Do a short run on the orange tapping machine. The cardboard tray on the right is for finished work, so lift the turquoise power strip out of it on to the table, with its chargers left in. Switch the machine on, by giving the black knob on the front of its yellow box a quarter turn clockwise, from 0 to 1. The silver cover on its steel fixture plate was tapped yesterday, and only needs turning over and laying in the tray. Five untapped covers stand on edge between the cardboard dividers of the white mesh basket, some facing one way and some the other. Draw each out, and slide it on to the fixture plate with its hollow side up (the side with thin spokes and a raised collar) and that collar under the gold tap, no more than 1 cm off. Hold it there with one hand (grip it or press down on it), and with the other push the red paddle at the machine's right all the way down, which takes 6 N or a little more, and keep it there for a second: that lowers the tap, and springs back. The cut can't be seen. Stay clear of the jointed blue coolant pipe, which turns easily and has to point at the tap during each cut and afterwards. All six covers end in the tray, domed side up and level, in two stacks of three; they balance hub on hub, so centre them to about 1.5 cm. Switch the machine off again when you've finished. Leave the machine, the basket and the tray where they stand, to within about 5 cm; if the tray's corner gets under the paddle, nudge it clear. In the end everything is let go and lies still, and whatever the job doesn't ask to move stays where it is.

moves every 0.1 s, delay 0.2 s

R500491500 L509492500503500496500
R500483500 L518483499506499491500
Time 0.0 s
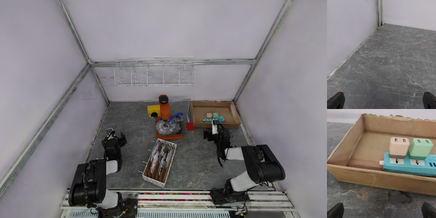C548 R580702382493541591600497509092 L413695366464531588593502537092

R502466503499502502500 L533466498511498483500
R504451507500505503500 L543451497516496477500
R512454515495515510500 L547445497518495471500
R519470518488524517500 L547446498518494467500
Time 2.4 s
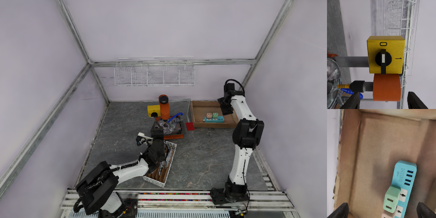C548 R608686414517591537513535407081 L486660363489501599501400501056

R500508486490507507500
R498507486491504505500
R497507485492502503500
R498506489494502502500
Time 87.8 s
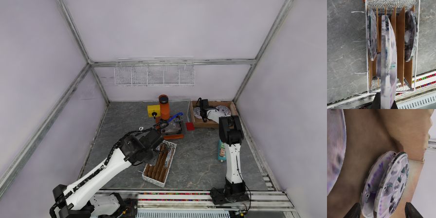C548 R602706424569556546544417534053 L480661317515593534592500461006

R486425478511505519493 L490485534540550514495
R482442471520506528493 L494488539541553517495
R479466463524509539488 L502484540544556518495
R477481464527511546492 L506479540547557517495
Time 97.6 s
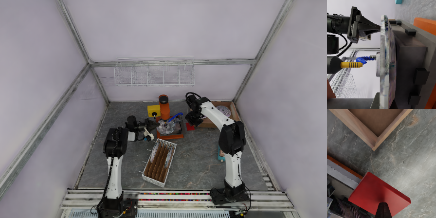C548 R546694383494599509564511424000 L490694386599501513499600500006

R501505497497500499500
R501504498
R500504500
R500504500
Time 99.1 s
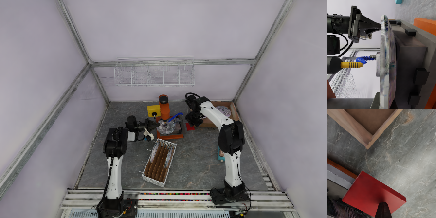C548 R546694382495600506564507424000 L489694386599501514499600500006

R503469485517491513500 L445489495501489499495
R500464489521489516500 L444487494502489500495
R499466492524487519500 L442483486501487500495
R498470494525486520500 L439476479502486500495
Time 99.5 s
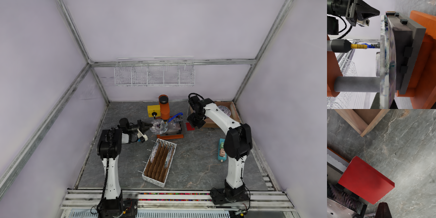C548 R547690377488599511567516427000 L475695385597501523500600497006

R496471492526484523514 L437465470502484499495
R494466491528482526506 L437461466501484498495
R488460486530480531506 L460455458491487493495
R483455482532478535500 L482452452482491488495
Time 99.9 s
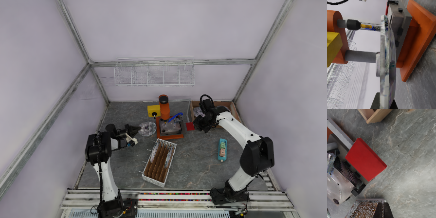C548 R550683369467590527568543441008 L451692377590502543504599488006

R474451475532476539523 L505451450474496484495
R466448470531474542520 L516453452470498481495
R460447467528474541532 L520459457463498477495
R458447466525476540522 L522467461457498474495
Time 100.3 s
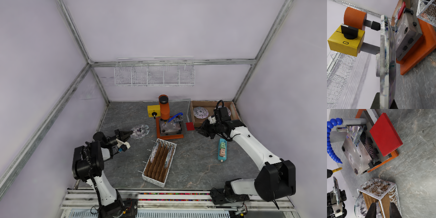C548 R548676361439570537558571460022 L448682363587501549516594470006

R462450470521479536526 L527471467449497470495
R467453472518482532515 L532473472444497467495
R471456475516484528519 L536476478439498464495
R475459476514486525512 L536480483436497463495
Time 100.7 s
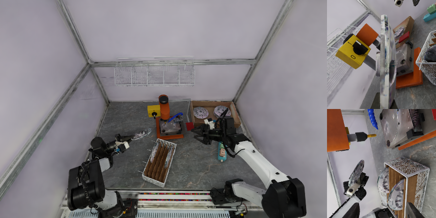C548 R537666350412535532531593483062 L457669348587501548537563431006

R479462477513488523515 L536483489434496463495
R482464478512489521510 L535483492434496463495
R487467481512491518510 L535482494435495464495
R491469484512492515505 L534482495435495464495
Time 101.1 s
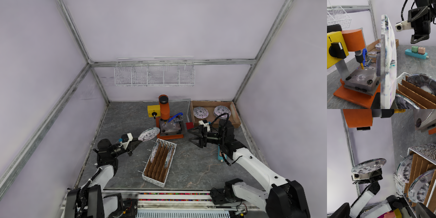C548 R531662345404517524515598488080 L469665342589502545545505411006

R495474488511495511500 L534479495436494465495
R497480490510496507500 L533474496438494465495
R498487492508497505500 L533469497440493466495
R499491493507498503500 L533463499442492465495
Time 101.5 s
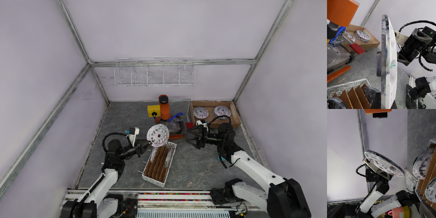C548 R528656342402505519503600492087 L483664337591505542535433434006

R500493493507498503500 L527460501453492469495
R500494494507498502500 L520460503463491473495
R500494494506499502500 L508463506480491481495
R500493496506499502500 L501463507494492486495
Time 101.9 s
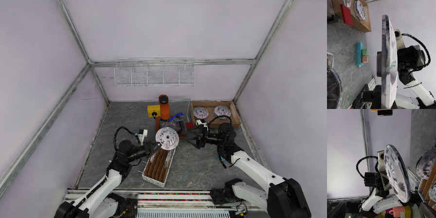C548 R528655342402503518501600494087 L496663333591510540515401491006

R500495497504500501500 L497464507504494490495
R500497499 L497462506510496492495
L498461504513497493495
L498461503514498494495
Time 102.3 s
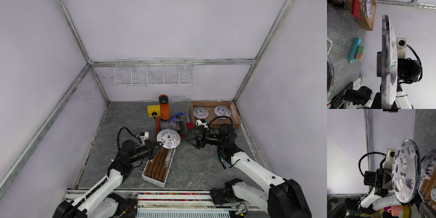C548 R528653340401500517500600499087 L497664334589513543507401514006

L499463503514498494495
L499470502512499495495
L500480501509499496495
L500489500506500498495
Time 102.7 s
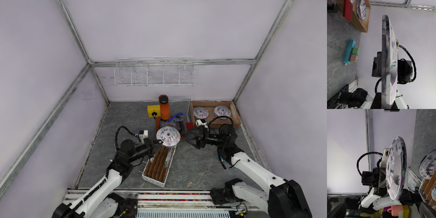C548 R527653340401500517500600499087 L497658335589508545504401510006

L500493500504500499495
L500496499
hold
hold
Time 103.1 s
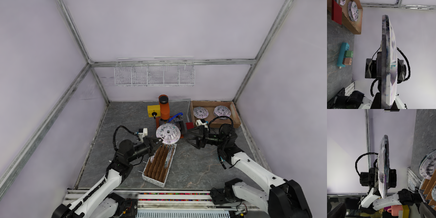C548 R527653340401500517500600499087 L497654335589503546501400504006

hold
hold
hold
hold
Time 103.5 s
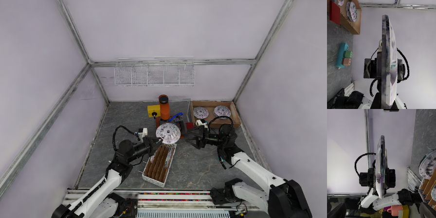C548 R527653340401500517500600499087 L497654335589502546501400503006

hold
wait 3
R491499503
R481499507
R474499511500500500495
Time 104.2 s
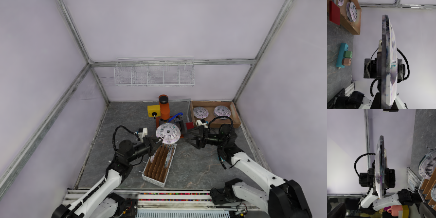C548 R527653340401500517500600499087 L497654335589502546501400502006

R472495516502501501495
R473490518504503502494
R473487518505503503500
R482486515505503503460
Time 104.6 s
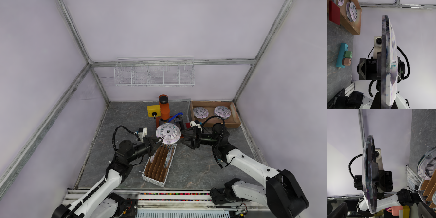C548 R519657341401503514502600494082 L497654335589502546501400502006

R491487512505503503460
R498487509504502503460
R498487506504501503460
R498488505504501502468
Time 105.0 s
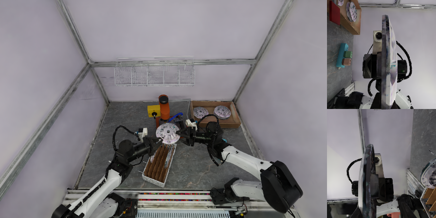C548 R514657344401503516502600496037 L497654335589502546501400502006

R499492505502501501491 L500498500
R499495504502501501494
R499496504502501501495
R499498503501501500495
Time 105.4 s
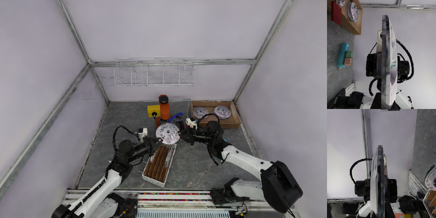C548 R514654344401501516501600498006 L497654335588503547501400503006

R500498503
R500499503 L501501499
R500500502 L502502499499501500537
L502503499499501500537
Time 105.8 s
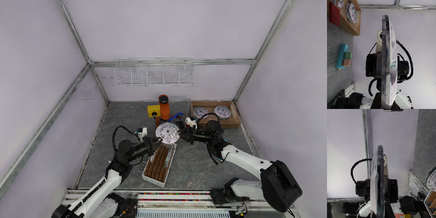C548 R513653345401500516500600498006 L496653335588502547501400502006

L501503500498500500525
R500495497 L499506502
R500494496502498502495 L499507502497499501500
R500493496502498502495 L499507502497499501500
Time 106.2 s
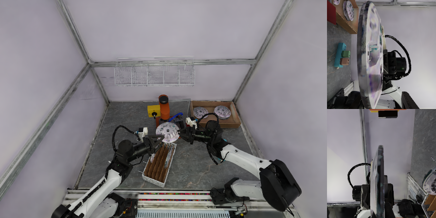C548 R513655347402502519502600497006 L497652334589500545500400500041

R512493497502498502495 L489507497497499501500
R525494498502498502495 L480507492497499501500
R545495502 L474509488499497506500
R559499504501499501495 L472515486501495512500
R562509513498500498495 L480524489501494521500
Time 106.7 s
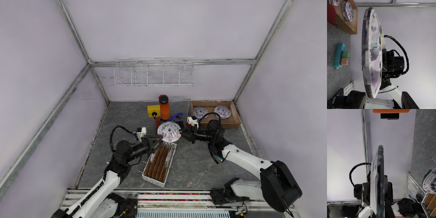C548 R518654348402501519501600499006 L494650334589499546500400499041

R560517521497501496495 L486531494501493527500
R554523528495501494495 L490533499502492534500
R551524535494502494495 L489532502504490538500
R546523534494502494495 L489533501505491545500
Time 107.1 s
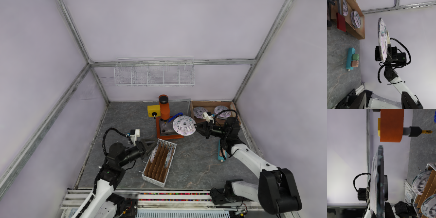C548 R539653356404502528502600502006 L488651330585509551515401493041

R543524530494502495495 L485536502504491550500
R541526528493503496495 L482540502502493555496
R542528528492503497495 L478545503499495559500
R543531534491505497495 L475547501494499561500
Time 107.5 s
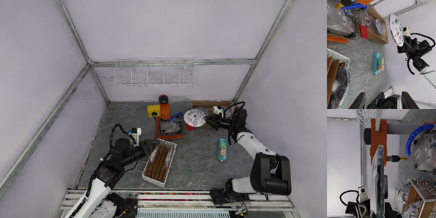C548 R558658374408510538512599501006 L489653330572538558555418485040

R543532539490506497495 L471545499491503562500
R539536544490509497495 L469544496486508560500
R536539549489511496495 L467543492482512558500
R530542554489513496495 L467545489475517552495
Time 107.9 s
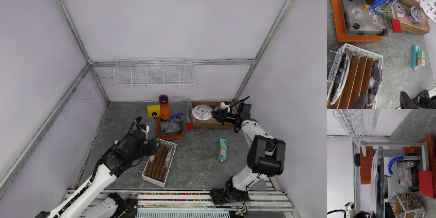C548 R572664388412517545518598497006 L488660331550568554585450485038

R527542560490515495495 L468546485470520547495
R523543560491516496495 L471550484469517537500
R521543559491516496495 L473553484470513528500
R511545545493512498495 L475540483478507519500
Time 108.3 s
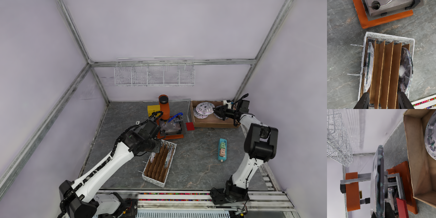C548 R582677406421527555524596487006 L486669333521592533596487475034

R501547532494508500495 L480522484486504511500
R493547518495504502495 L485509485492502507500
R490546512497502502495 L485506487493501506500
R492531506498501502495 L485506487493500506500
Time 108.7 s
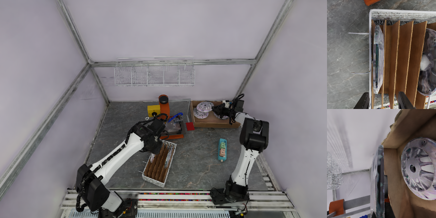C548 R586693422430534563526594478006 L483679332509598517595497468034

R495518501 L485506487493500506500
R497508497498499503495 L487505489494500505500
R498507495498499503495 L491505492496500504500
R497509494497499503495 L494504494497500503500
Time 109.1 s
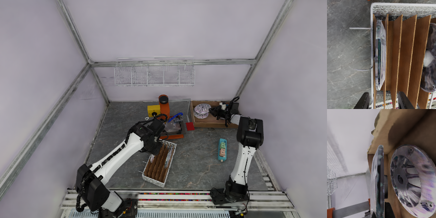C548 R585699425432534565527594479006 L481680330506599513595499468034

R497509494497499503495 L496503496
R497508494496499503495 L498503498
R498506495497499503495 L499502500
R498503497
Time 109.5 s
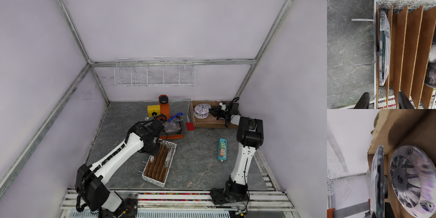C548 R585700424432534565526594478006 L479680329504599511595500468034

R498502497
R499500499
R500499499
R500499500
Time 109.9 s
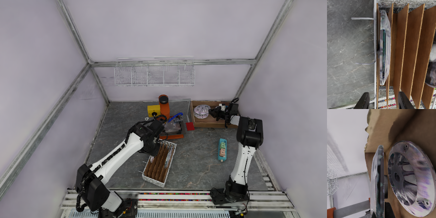C548 R584701423430534563524594476006 L479680329504599511595500468034

hold
hold
R498504503 L500512503
R496509505500501499495 L501523506500501500500
R495514507 L502531508500502500492
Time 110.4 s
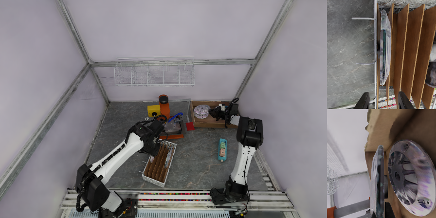C548 R584701423430533563523594476006 L479681329504599511595500468034

R493515509499502498495 L505532513502503499492
R495510508500502497495 L507520513503502497500
R499503508501502497495 L507509511504502497500
R502498508502503497495 L507500509504501497500
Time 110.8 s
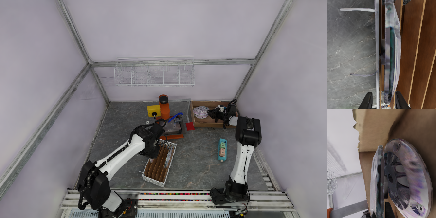C548 R582706423429534562523594475006 L478690329501600508594502467026

R504498507501503497495 L506499506503501497500
R504498507501503497495 L504499504
R504499507501503497495 L503499503
R503498506501503498495 L503499502
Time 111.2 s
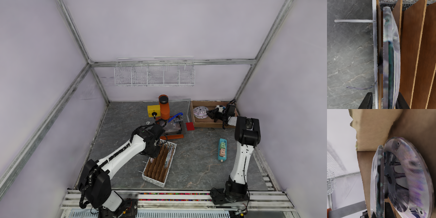C548 R581706424429534562523594475006 L479692331503599510594501466026

R502498505 L502499501
R501499503
R500499502
hold
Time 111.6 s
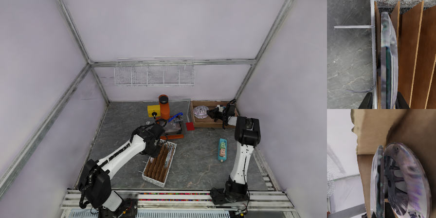C548 R582706425431535564524594475006 L479692332504599511594500466026

hold
hold
hold
R501498499497499497521 L500499500500500500474
R501497498494499493521 L500500500500500500474
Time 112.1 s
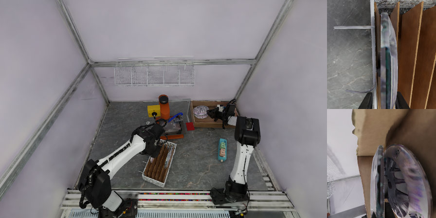C548 R582706425432535564524594475006 L479692332504599511594500465026

R502497497491499490540 L500499500500500500491
R502499493488499488529 L500500500500500500495
R507502485487500488517 L498485498502500500495
R514503479487500489500 L497471495505500499495
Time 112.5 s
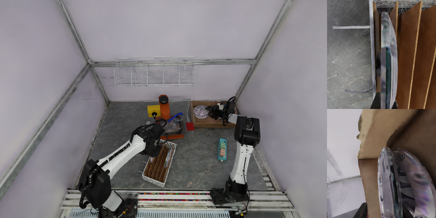C548 R583704428434542563531591472051 L480692332504599511594500465006

R519500475487500489500 L497453493509500497495
R521490475488499489500 L497437493514500495495
R522469479491500490500 L497426494520499493495
R520453480493500492500 L497423494523499493495
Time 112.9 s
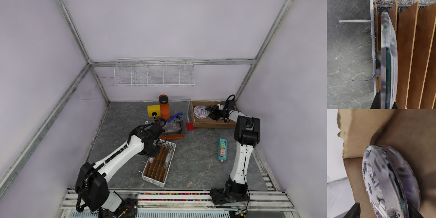C548 R585707425438554557538584462053 L479686330505599513594499465006

R512435477494500493500 L493432497527510496495
R507426473493501493500 L490439503531522499495
R495441459490505492484 L487456511536537505495
R485462447488509491484 L489470518540548510495
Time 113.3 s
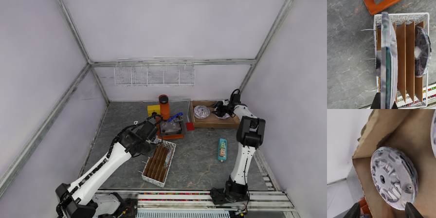C548 R591690423444561556545579459054 L477663327516592536590501457006

R475483434484514490475 L491482525543553515495
R467495430482518490483 L497482530545557517495
R462500430480519487477 L502476533550559517495
R462500432479520485485 L505470534555561517495
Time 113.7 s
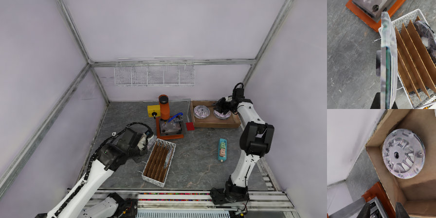C548 R583678408455570556549572450022 L468663328525582552562527426006

R457507439474514482486 L506468534559559517495
R454517444469510481494 L508467533561557516495
R458526453467505480500 L507468534562553514495
R463530460467501479500 L506468534562550512495
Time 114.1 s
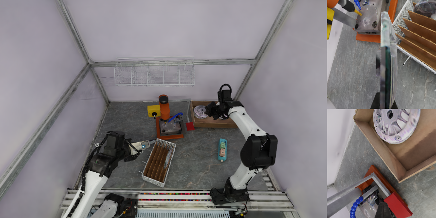C548 R565674395468581550552559438000 L462665334540568561522558421006

R474540463467500478500 L503472535558544508495
R482545464468499478500 L502477536553539504495
R498547467472501480500 L499484536544532499495
R511546472476502482500 L497489535538527496495
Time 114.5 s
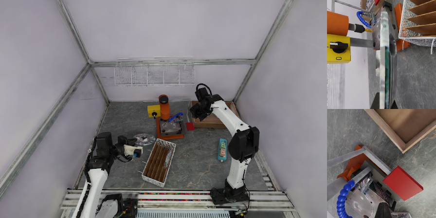C548 R546679389479593529562535430000 L458668344559546566490585449006

R519532475482503486500 L494491534532523494495
R519518480487503490500 L493493532528520493495
R516507483491503492500 L491494529525518493495
R514504484492502493500 L490495528523517493495
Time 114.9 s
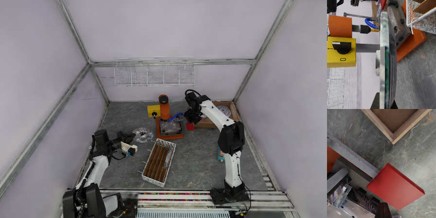C548 R542691386490599512566516426000 L452676357574527561488595472006

R514506484492502494500 L490494528522516493495
R515507484492502494500 L489492529521515494495
R512507484492501495500 L494492528519515494495
R510507487493501496500 L498494526517516495495
